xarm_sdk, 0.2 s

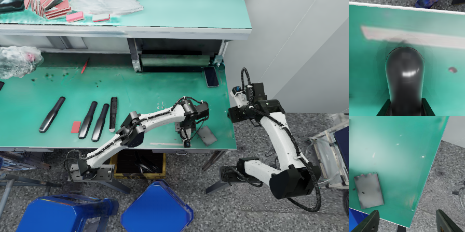R 245 -317 175, 39 13 -91, 33 -94 0, 64. L 218 -86 20, 2 2 -100, -9 100 2, 32. Camera -168 -17 951, 45 -2 -89, 0 -100 2
right.set_servo_cartesian([245.5, -317.0, 174.9, 179.8, -24.5, 19.5])
right.set_gripper_position(581)
left.set_servo_cartesian([218.0, -85.7, 20.0, 178.8, 1.5, -175.1])
left.set_gripper_position(290)

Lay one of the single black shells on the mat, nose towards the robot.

right.set_servo_cartesian([247.3, -315.6, 176.9, 179.6, -24.9, 19.9])
right.set_gripper_position(578)
left.set_servo_cartesian([206.2, -96.8, 16.1, 180.1, 0.2, -177.1])
left.set_gripper_position(172)
